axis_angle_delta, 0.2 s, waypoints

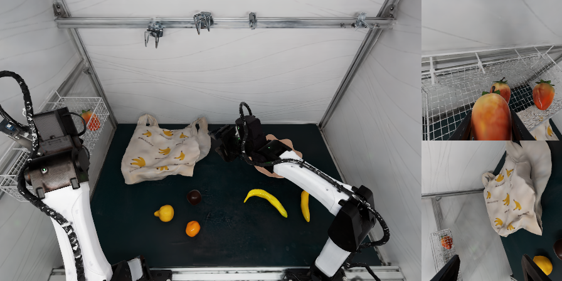R 394 49 287, 57 66 -48, -31 -37 -88, 70. L 234 486 450, 48 75 -46, 87 -40 27, 41. Camera -128 74 902, 65 -1 -76, -1 -100 1

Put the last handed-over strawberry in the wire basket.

right position: 0.0 0.0 0.0; rotation: 0.84 -0.11 0.52 0.6; gripper: 7.0
left position: 0.4 4.2 -2.2; rotation: -0.77 0.37 0.52 13.3; gripper: 3.4
